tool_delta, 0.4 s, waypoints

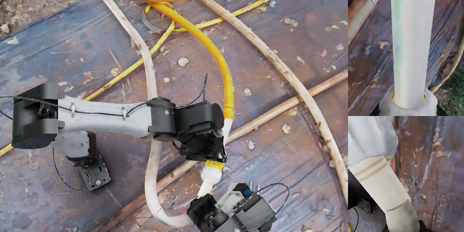R 58 855 23, -28 89 36, 54 45 -71, 25. L 108 873 146, 56 77 -31, 77 -62 -14, 46. Camera 1003, 0 96 29, 100 0 0

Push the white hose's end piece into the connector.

R507499498491490496475 L498500500501498499454
